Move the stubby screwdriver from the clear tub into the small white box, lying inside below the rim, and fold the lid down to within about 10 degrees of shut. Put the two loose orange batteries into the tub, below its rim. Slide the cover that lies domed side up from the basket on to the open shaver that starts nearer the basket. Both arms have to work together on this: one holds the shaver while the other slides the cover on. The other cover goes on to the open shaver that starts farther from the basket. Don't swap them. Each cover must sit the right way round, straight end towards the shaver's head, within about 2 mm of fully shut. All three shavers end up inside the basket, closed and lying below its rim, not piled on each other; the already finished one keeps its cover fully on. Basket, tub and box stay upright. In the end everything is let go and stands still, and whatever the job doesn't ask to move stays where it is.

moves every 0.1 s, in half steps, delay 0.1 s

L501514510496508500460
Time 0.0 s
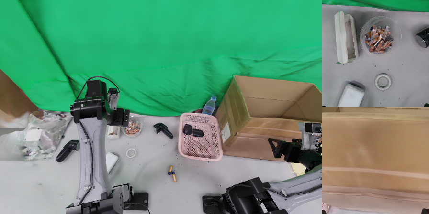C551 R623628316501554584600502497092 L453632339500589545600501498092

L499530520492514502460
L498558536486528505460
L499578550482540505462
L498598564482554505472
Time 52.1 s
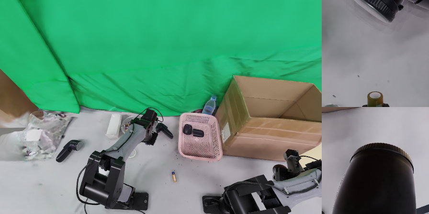C551 R628663289523594524597482482057 L480686345505597522591505459014

R328482541492402498500 L397462585500548494500
R332484540494400500500 L401468582501550490500
R338492542496400502500 L422486565501548488500
R342494544498400504500 L441498550501544488500
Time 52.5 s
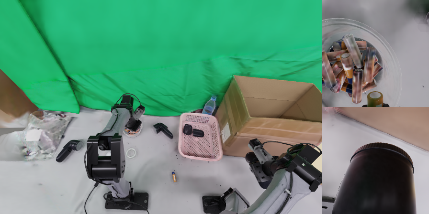C551 R597658301508593535586476546057 L458684363511597523583504444014

R353502549496406506500 L475520522499536490500
R361508555492412506500 L498534508499528490500
R376522570486416505500 L510536499502518492500
R389528591482418503500 L512540497502512492500
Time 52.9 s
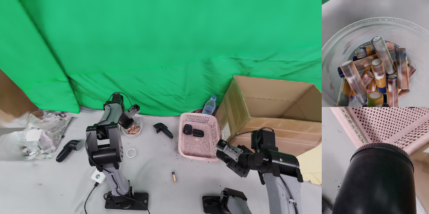C551 R574660306487595527551483584057 L455690365515597519576501435014

R411534616484420503500 L510524499502506494500
R420532629486418507500 L508506503504504494500
R433534616491424511500 L508492503504502496500
R442534596493428514500 L508492503504502496500
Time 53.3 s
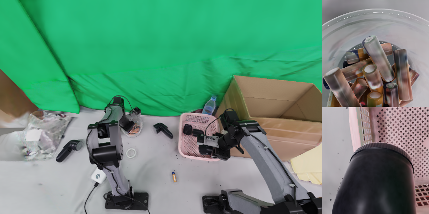C551 R563669323482598503515500599057 L455694365516597519575500434014

R458548561497446514500 L508492502502502496514
R468566534499462512500 L508492502502502496508
R477578515503478510500 L508492502
R482592503500486508500 L508494498
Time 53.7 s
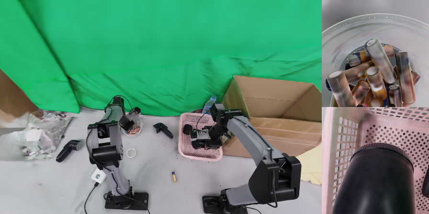C551 R559678331479598497495502600057 L456694365517596520575500434022

R484590501498490508500 L504494496
R484582507500492508500 L504496496
R485566509502494508500 L502496496
R486554507500496508500 L500494498
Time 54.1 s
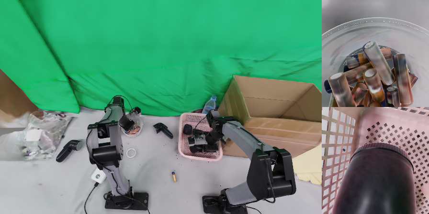C551 R559691331479598497493502600057 L456694365518596520574500433022

R486536503500496508500 L500496498
R486524501498496508500 L500496498
R488516495497496508500 L500496498
R487514491495496508500 L500496498
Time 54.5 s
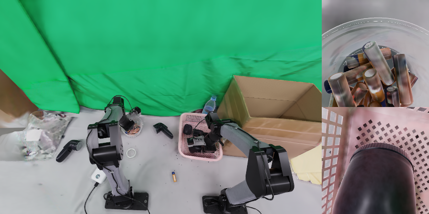C551 R559693333479598499493499600057 L456694365518596520574500433022

R489514489492496506514 L500496498
R489514487492496506509 L500496498
R491512489492496506500 L500496498
R495510488494496504500 L500496500
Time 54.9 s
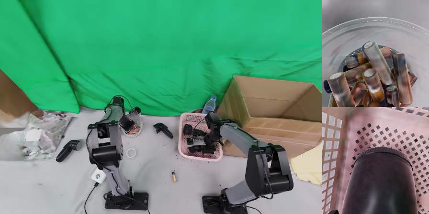C551 R558694332476597498492500600066 L456694365518596520574500433022

R498506492 L500496500
R500504494 L500496502
R502502496 L500496502
R502502496 L498496502
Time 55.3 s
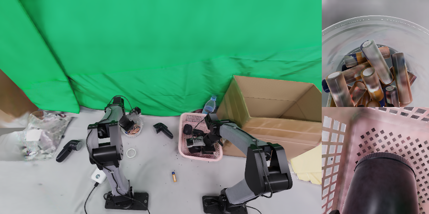C551 R557695332475597497490501600066 L456694365518596519574499433022

R502500496 L498496502
R502500496 L498496502
R502500496 L500496504
R502500496 L500496504
R504500496 L498496502
R502500496
R502500496
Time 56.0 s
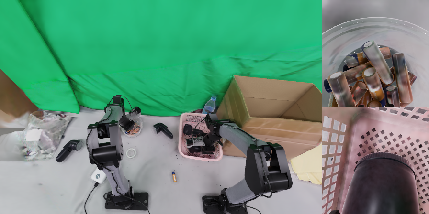C551 R557695332475597496490501599066 L456693365518596520574500433022

R502500496
R502500496
R502500496
R502500496
R502500496
R502500496
R502500496
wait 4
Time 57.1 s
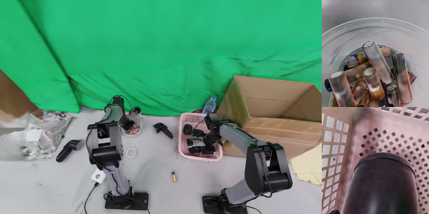C551 R557695331475597496490502599066 L456693365518596520574500433022

hold
R502478500 L500476500
R502454500 L500452500
R502420506502502498500 L509430491500494502500
R501388518506502498500 L521422477498490502500
R507390546512508493500 L547442443488476505508
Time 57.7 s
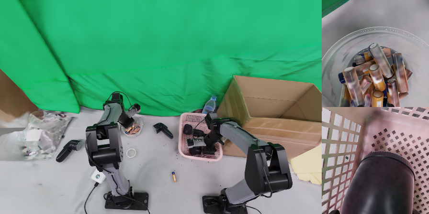C551 R557689330476597491490506599066 L456683366518596523575502434022

R514408559511512487500 L571462421482462507508
R528446590509520479500 L592486396477450509500
R538478620504526472500 L596504376473440512500
R544510632502530474500 L592518370473436512500
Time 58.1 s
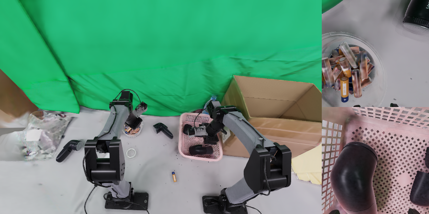C551 R560679345483599496498504600066 L475674351511597520584501446029

R548522629505532478500 L586522372477432513500
R546518599505528486500 L579524377483432513500
R539510580507522492500 L573524379487432513500
R523498553508514496500 L569526384491434513500
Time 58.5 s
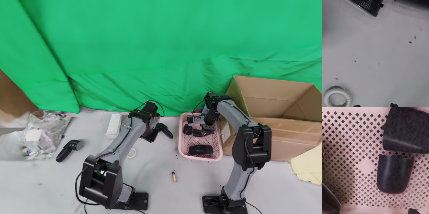C551 R565685358489599495510506599066 L494674330506599515593500464029

R512490535510508495500 L565528386493434510500
R508488528510506495500 L561530390497436510500
R508486526510504495500 L559532392499436510500
R506486526510504497500 L556534398502436508500
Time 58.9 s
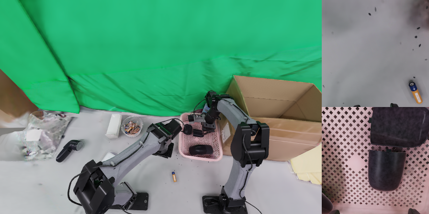C551 R566685359490599496512506599066 L510676311503599513598500482029

R506486526510504497500 L552538403506434508500
R505490522508502498500 L543544415508434507500
R503494516506502498500 L540552427513436509500
R503498510 L525552452513442509500
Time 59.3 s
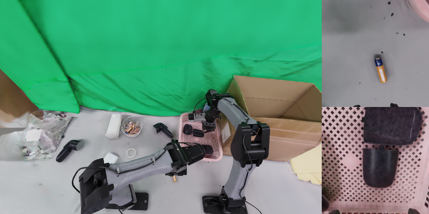C551 R566683361491600498513503599066 L519678295501599514600499500029

R502502508 L518546471513452509500
R500502506 L508532496512464505500
R500502506 L502526508512474505500
R500500506 L501522512512484505500
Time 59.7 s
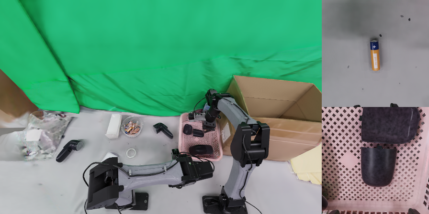C551 R567683361491600498513503599066 L521681290497599515599500517029

R500500506 L501522514510490505500
R500500506 L501522512510494505500
R500500506 L501522512508494507500
R500500506 L499520510508496505500
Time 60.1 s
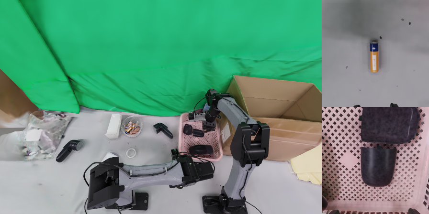C551 R567683361491600499513503599066 L522682291496598517598500520029

R498500504 L496516506504498506500
L494508504
L498504502
hold
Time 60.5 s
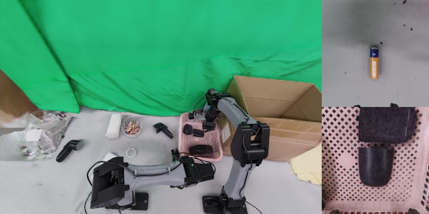C551 R567683362491600499513502599066 L522684292494598520598501521029

hold
hold
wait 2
R496522498500502500500 L496520502
R492544498500506500500 L494542506
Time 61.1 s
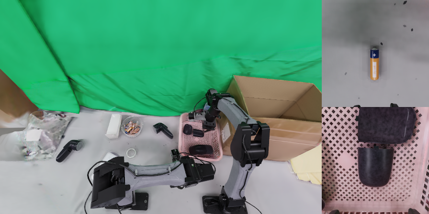C551 R567684363491600501514501599066 L521686292493598519598503521029

R488570495498508500500 L495562510
R487586491496510500500 L503566514
R486586495498506500500 L511560519502502494500
R484580499 L515554521502502492500
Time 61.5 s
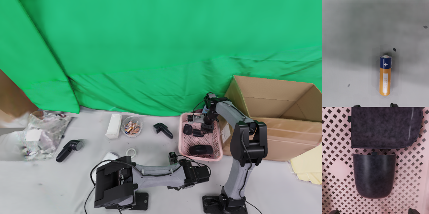C551 R566694362491600499518502598066 L518695292490598519597506522029

R486562501 L517540517502504492500
R488548501 L515530515502504492500
R490540497 L515522513502504492500
R490538493 L511520513502502494500
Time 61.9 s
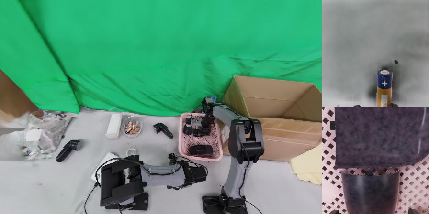C551 R565701363491600502519500598066 L519702293492598519598504521029

R491532487 L509514511
R493524486 L507506510
R493518484494498500495 L507500510
R493516484494498500495 L504500508
